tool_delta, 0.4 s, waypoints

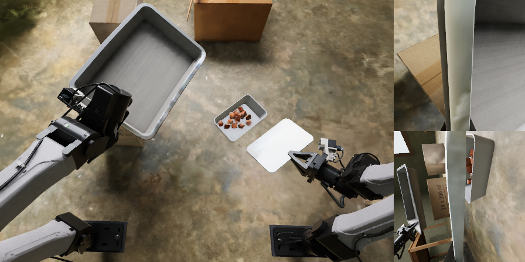R 303 736 191, -72 31 62, 19 95 -24, 6. L -242 581 270, -25 74 62, 62 -38 69, 9. Camera 879, -1 94 35, 100 1 0

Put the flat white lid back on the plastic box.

R500500500500499500494 L501454516511483459491
